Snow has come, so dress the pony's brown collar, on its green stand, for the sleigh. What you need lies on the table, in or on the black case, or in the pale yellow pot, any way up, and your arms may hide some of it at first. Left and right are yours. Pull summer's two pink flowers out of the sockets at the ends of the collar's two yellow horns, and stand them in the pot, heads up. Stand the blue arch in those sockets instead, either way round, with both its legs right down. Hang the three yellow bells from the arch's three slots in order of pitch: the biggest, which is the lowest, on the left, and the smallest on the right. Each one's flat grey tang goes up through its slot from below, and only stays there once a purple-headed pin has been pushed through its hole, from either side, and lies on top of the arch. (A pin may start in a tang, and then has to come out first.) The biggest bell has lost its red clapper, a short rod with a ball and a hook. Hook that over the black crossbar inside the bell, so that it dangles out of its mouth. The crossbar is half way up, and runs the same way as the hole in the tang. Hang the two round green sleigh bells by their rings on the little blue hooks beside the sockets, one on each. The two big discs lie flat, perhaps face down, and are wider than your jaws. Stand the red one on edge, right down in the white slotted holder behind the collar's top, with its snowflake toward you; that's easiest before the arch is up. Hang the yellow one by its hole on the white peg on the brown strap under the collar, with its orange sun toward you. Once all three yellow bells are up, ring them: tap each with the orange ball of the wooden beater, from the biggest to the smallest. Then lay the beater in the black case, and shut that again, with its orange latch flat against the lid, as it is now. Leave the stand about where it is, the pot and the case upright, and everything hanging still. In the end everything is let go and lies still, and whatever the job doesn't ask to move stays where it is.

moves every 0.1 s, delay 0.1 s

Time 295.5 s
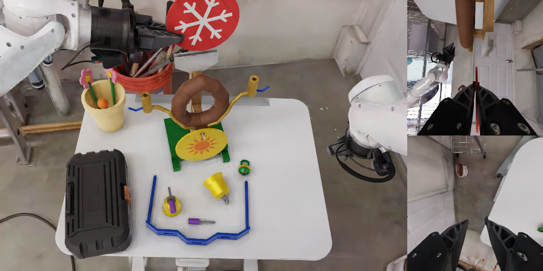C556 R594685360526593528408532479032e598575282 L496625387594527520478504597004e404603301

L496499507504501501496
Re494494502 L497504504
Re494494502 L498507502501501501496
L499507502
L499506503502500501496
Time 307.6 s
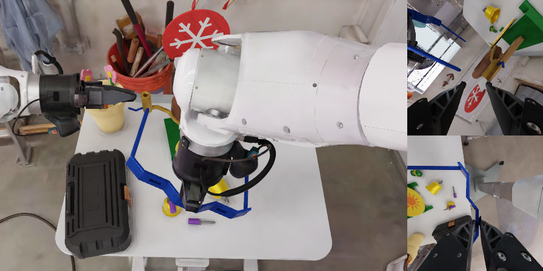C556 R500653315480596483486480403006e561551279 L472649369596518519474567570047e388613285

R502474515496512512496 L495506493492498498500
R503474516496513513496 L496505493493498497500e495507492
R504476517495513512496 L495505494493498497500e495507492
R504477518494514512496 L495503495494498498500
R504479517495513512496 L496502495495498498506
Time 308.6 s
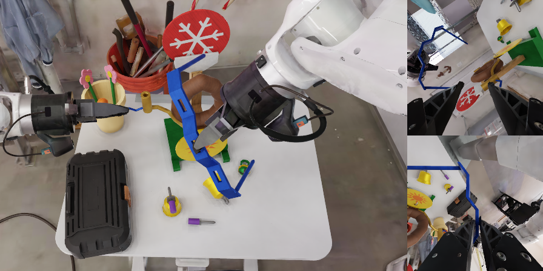C556 R502631331436575485460451422006e581556275 L468654363597515520476582552054e385616280

R505482516495512510496 L497501498497499499500
R505482516496512510496e503500494 L498502498497499499500
R504481516496512510496e501498494 L498501499
R505481516496511509496 L498502499498499500500
R505482516496511509496
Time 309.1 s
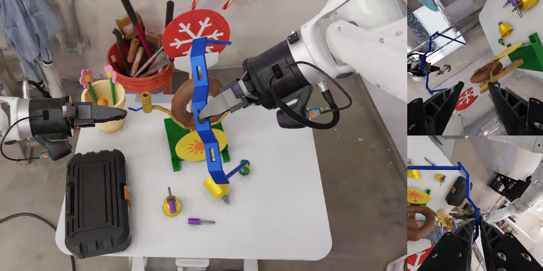C556 R504621338421561494455436437006e585558273 L468655362597515521477585548054e384616279

R505482517496512510496
R505482516496512510496
R505481515495512510496
R505481515495512510496
R505482516496512510496e497495493
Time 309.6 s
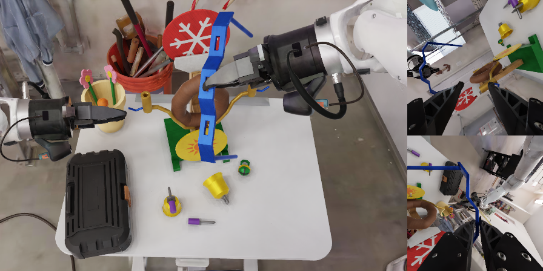C556 R506612347411546508456423454006e588558270 L468655362597515521477585547054e384616279

R504484516496513511496e496495493
R504485516496513510496
R504488515496512509496
R502488515497512509496
R501491514497512509496
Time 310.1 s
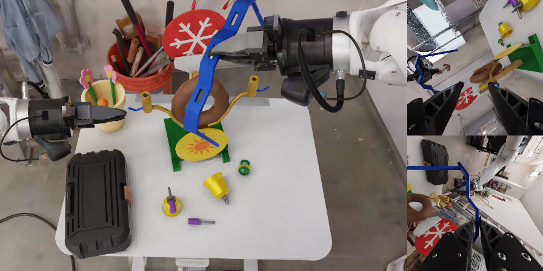C556 R507604356408529526463412470006e587557267 L468655362597515521476585547054e384616278

R501492513497512509496
R501494513497512509496
R501495513497512508496
R500497513497512508496
R499498512498513508496
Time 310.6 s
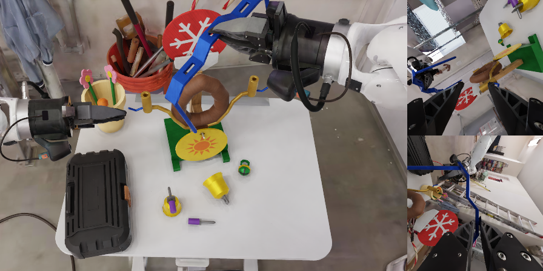C556 R507600364413516546474405483006e586555265 L468655362597515521476585547054e384616278

R498501511498512507496
R497502511498511507496e501501501
R496503512498512508496e501502504
R495504511498512508496
R494505510498512507496
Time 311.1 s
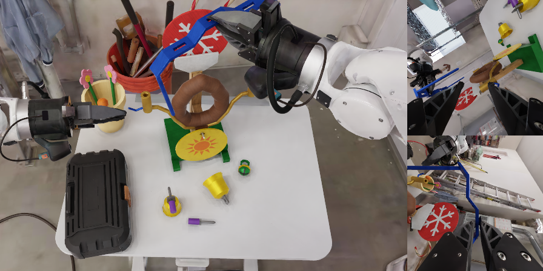C556 R507601371425507565485401493006e585555267 L468655362597515521476585547054e384616278

R494505511498513508496
R493506512498513508496
R493507512498513508496
R493508510499510506496
R493509508499506504496
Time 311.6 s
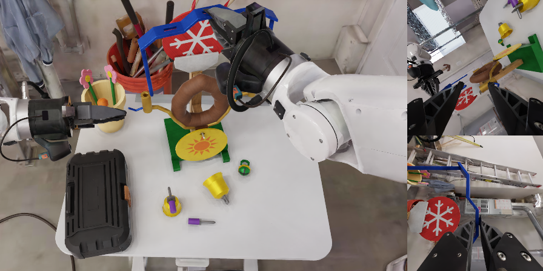C556 R505604378443500582497400499006e582556273 L468655362597515521476585547054e384616278

R496506506499504503496e500507514
R497505505e502506510
R498505504
R499505504
R498504504
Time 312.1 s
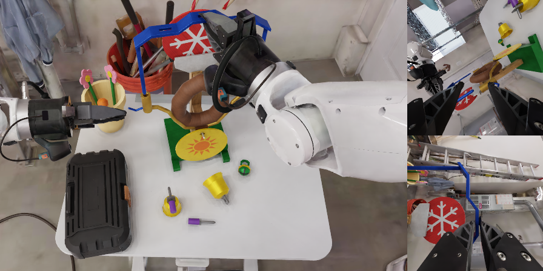C556 R504608380446500584500400500006e581558279 L468655362597515521476585547054e384616278

R498504504
R498503503
R499501502
hold
R499498500
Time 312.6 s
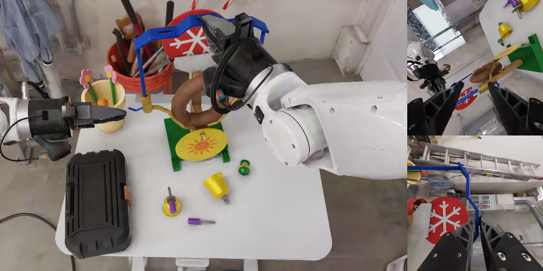C556 R504610381446500584500400500006e580559281 L468655362597515521476585547054e384616278

R499498500
R499498500
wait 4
R501501501500501500496
R502503502
R501503502
R501502501
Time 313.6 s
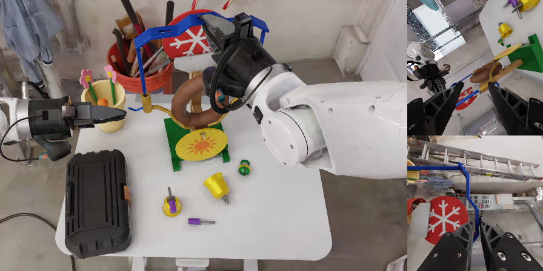C556 R504610382446500584500400499006e580559282 L468655362597515521476585547054e384616278

R500505500
R500508500
R501511500
R501511500
R501514500
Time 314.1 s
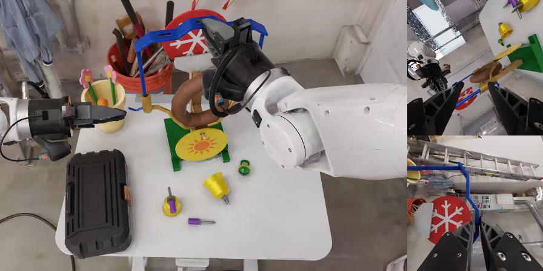C556 R504613382446499584500400499006e580561284 L468655362597515521476585547054e384616278

R501514500
R501512500
R501507500
R501507500
R501508500
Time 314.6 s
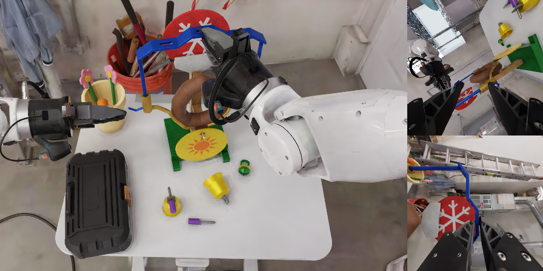C556 R504618382446499584500400499006e579562287 L468655362597515521476585547054e384616278

R501509500
R501509500
R501507501e503507505
R501505501e504505503
R501502500
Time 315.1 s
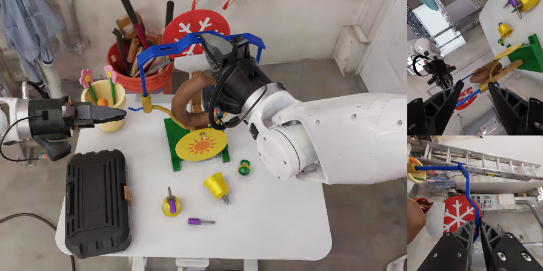C556 R504621382446499584500400499006e580564289 L468655362597515521476585547054e384616278

R501502500
R501502500
R501502500
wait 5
R500501499500500500523
R500500499500500500523
R500499499500500501516
R500498500
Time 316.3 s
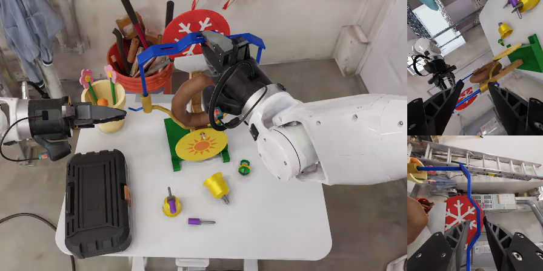C556 R504621382446500584500400500027e580564288 L468655362597515521476585547054e384616278

R500498500
R500498499
R506497489
R512498479
R515499475
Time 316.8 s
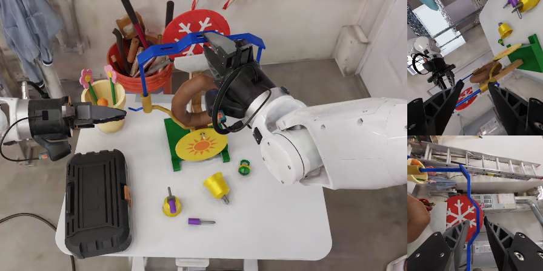C556 R507621378446499584501400500027e582565287 L468655362597515521476585547054e384616278

R515500474
R506514485494503504500
R496528496488505508500
R492521498492503506500e506515513
R492521498492503507500e507517514
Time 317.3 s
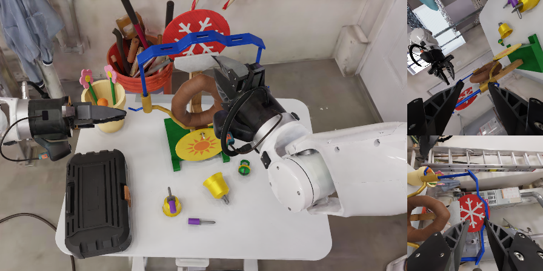C556 R510629372450505587508401510027e586567285 L468655362597515521476585547054e384616278

R491529499488504510500
R493521499491502506500
R493520499491503506500
R493527499488505509500
R492533497486505510500
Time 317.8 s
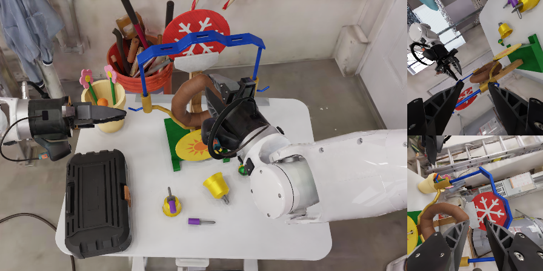C556 R507643371456517588523407530027e588575292 L468655362597515521476585547054e384616278

R494533497486506510500e504524515
R496533495486506510500e506525512
R498533494485507509500
R500533493484507509500
R500532492485507509500
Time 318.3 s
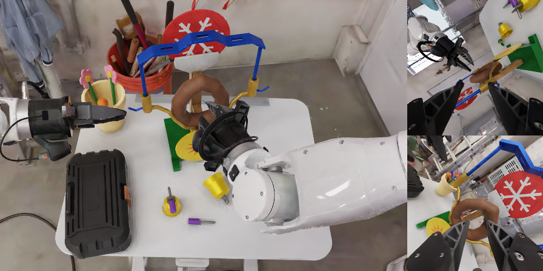C556 R506661368462536586542424550027e589585299 L468655362597515521476585547054e384616278

R504533491485508508500
R505532490484508508500e509521502
R506531488484508508500e511521500
R507530488484508508500
R508530486484508508500
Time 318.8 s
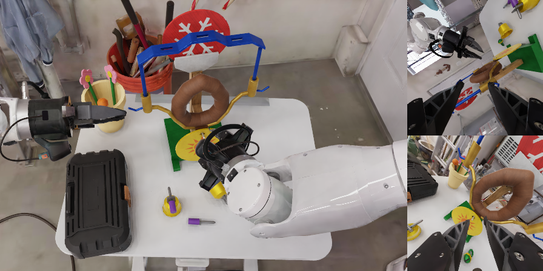C556 R509679362469556576559449562027e592593300 L468655362597515521476585547054e384616278

R510528486485509507500
R510528484485509506500
R511527483485508506500
R512526481485508506500e514515490
R514525481485509506500e515516489
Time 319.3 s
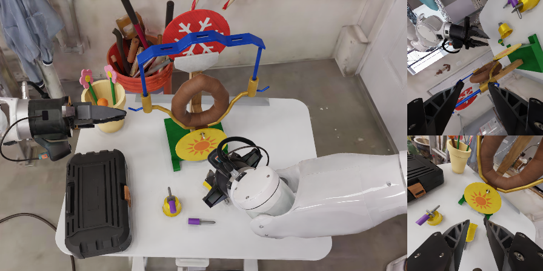C556 R516694353473574562573474563027e596599298 L468655362597515521476585547054e384616278

R508515488491505504500
R508513490492504503500
R509516487490505503500
R510516487491505503500
R506510492495503502500
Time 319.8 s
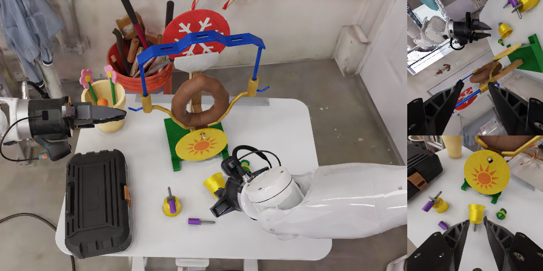C556 R520702346473582550580491559027e601603295 L468655362597515521476585547054e384616278

R506508494495503501500
R505509493495503502500
R505508494495503501500
R505507494496502501500
R504505496497501501500
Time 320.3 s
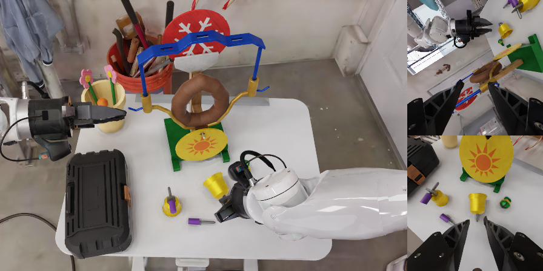C556 R522706342473586544583498556027e602604293 L468655362597515521476585547054e384616278

R504506496497502501500
R504506496497502501500
R504506496497502501500
R503504497497502500500
R502502498
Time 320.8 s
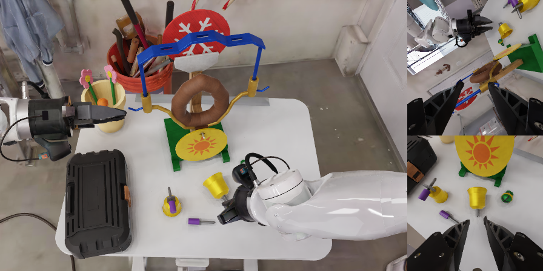C556 R524709340473588540585502553027e603605292 L468655362597515521476585547054e384616278

Re502503498
hold
hold
hold
hold
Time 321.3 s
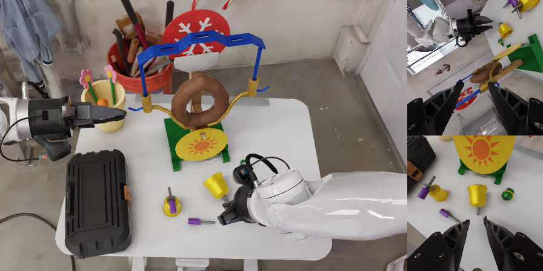C556 R524709340473588540585502553027e603607293 L468655362597515521476585547054e384616278

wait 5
R497510505
R494519511
R493523512500499501500
R493523512
R497514506
R498504502
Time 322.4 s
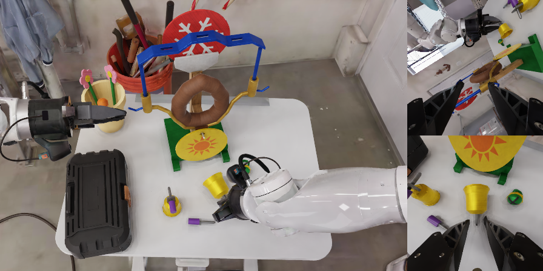C556 R522718345473588540585502553027e598610298 L468655362597515521476585547054e384616278

R499500501500500500473
R498500500500500500473
R499500499500500500487
hold
hold
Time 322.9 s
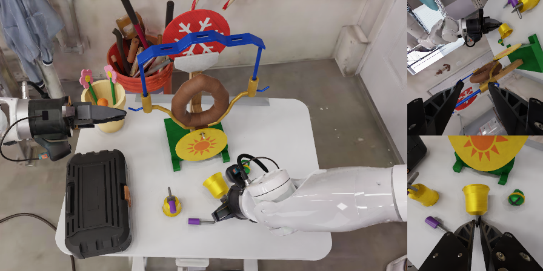C556 R521718346473587540585502553005e599610298 L468655362597515521476585547054e384616278

hold
R500488500
R500475500
R499468502e512492486
R499467502e512493486
R498480502
R499492503
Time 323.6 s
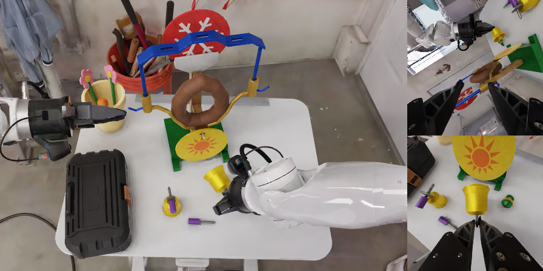C556 R521706345473588540585502553005e602607294 L468655362597515521476585547054e384616279

hold
hold
R495489504502499499496 L512509498497499497500
R491478508504498499496 L523518496494499495500
R487472511505498499496 L530524492492500495500
R492481508503499499496 L519516495495500496500
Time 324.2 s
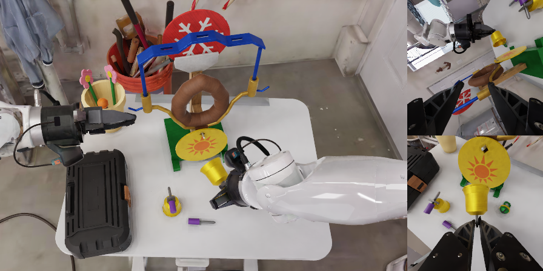C556 R519699348474586543584499554005e601604294 L475660362597510522481589541054e386619281

R491481507503498499496 L519516494495500496500
R490477508504498498496 L524519496494498495500
R487474511505498499496 L528523493494499495500
R491481508503498499496e498498502 L520516494495500497500
R493485506502499499496e499500501 L516514496496500498500
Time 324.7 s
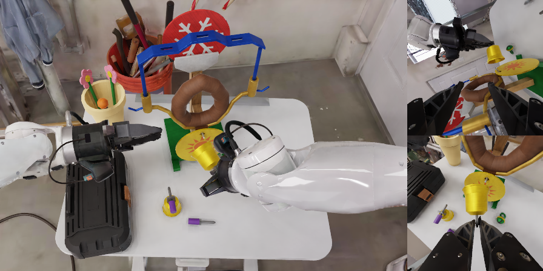C556 R514689351474584547582494557005e599600296 L486668359597505523488594533054e390624287

R493486506502500500496 L515512498497499497500
R494487505503499499496 L514512497496500497500e506514504
R496488505 L510510498497500498500e505512502
R496490503 L509507499498499498500
R497492504502499500496 L507505499
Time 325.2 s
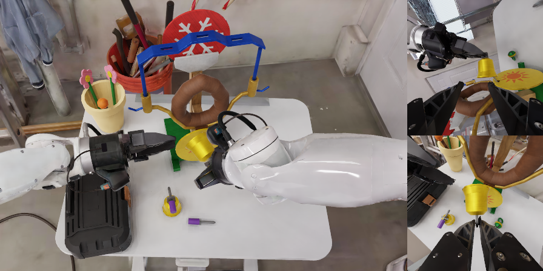C556 R512684353474583549582492557005e598599297 L492673359597501524492596528054e393629289

R497493504 L506505499499500499500
R497494503 L507504500498500499500
R497493503 L507504500
R498493503501500499496 L506504499499500499500
R498495503 L504503500
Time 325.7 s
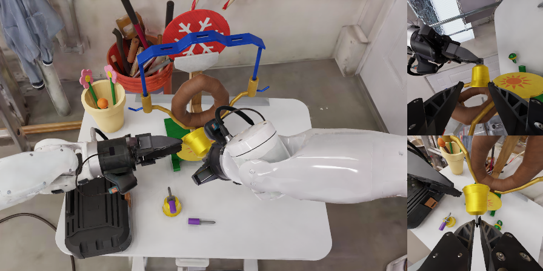C556 R510681354474583550581491557005e597598297 L496676358597500524493596526054e394631290

R499497502
hold
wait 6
L508501501500499500500
L515502502
L517502500
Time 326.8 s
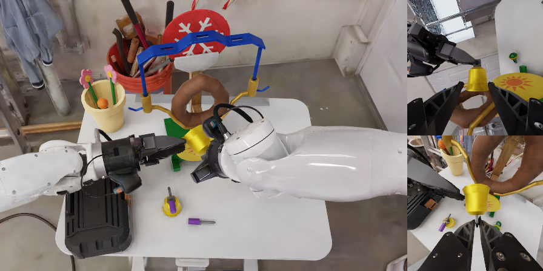C556 R510680354475583550581490557005e597597297 L499676359597500525494596526054e396632292

L513501501499499500500
L510502501
L509502499
L508501500
L507501501
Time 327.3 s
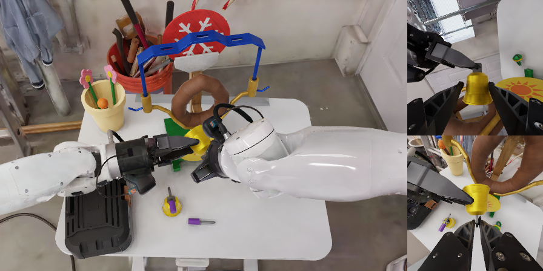C556 R510680354475583550581490557005e597597297 L504676359597500526494597525054e398633294

L506501501500499501500
L506502501
L504501499
hold
L500501500500500501460
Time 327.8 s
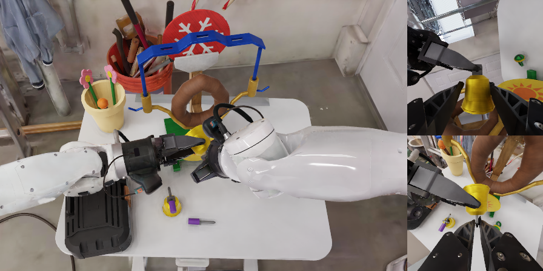C556 R510680354475583550581490557005e597597297 L507677360596500526493597525054e399634295

L500501500500500501460
L500500500500500500460
L500500500500500500460
L500500500500500500460
hold
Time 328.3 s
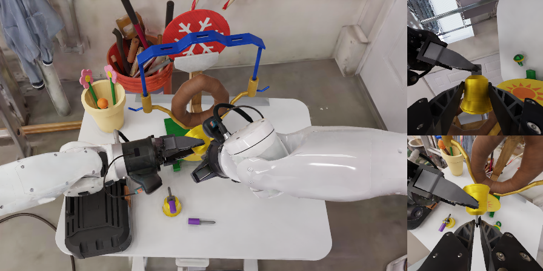C556 R510680354475583550581490557005e597597297 L507677360596500526493597525046e399634295

hold
hold
hold
R500500500501500500518
R500500500501500500518
R500501499500499500513
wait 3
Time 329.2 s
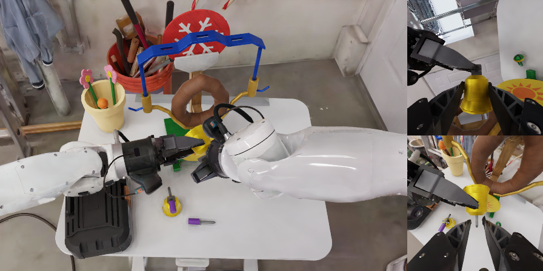C556 R510680354474582551581490558022e597597297 L507677360596500526493597525046e399634295

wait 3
R504486491
R508472482
R496487482502504502500
R484511483503508503500
R481523480501507502500
R482524481500508502500
